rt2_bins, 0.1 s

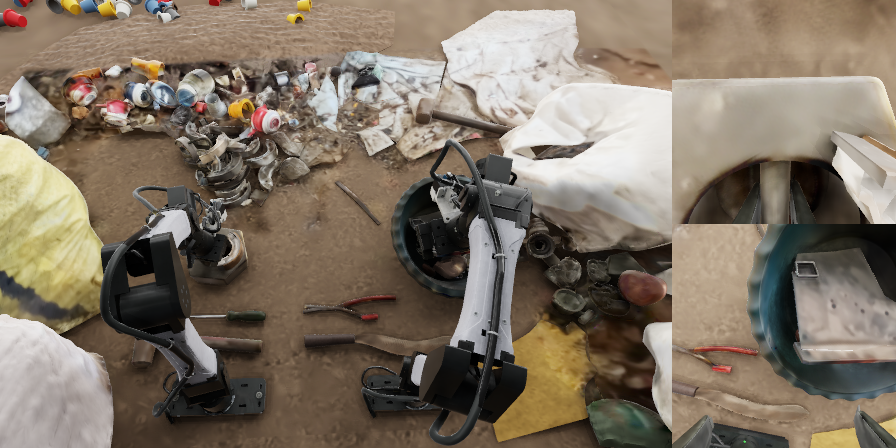R 239 -258 244, 32 8 -94, 22 -98 -1, 91. L 335 254 35, 23 -15 -96, -23 -97 10, 18. Camera -145 -21 901, 55 -3 -83, -3 -100 2

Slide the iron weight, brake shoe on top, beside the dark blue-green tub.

0 128 128 128 128 128 128 0 128 126 128 128 128 125 255
